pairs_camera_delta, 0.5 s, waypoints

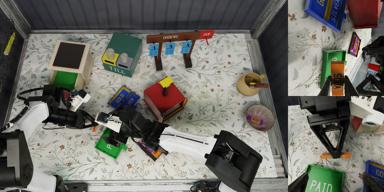R -138 114 844, -79 0 61, 26 -90 34, 86. L -197 107 873, 78 26 57, 61 -14 -78, 19. Camera 928, 1 -40 -92

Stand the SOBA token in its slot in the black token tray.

R: position x=+1 y=+1 z=+2 rotation rx=+0.0 ry=+0.5 rz=-0.1 grip=-1 | L: position x=+5 y=+5 z=-4 rotation rx=-0.7 ry=+2.3 rz=-0.8 grip=-12
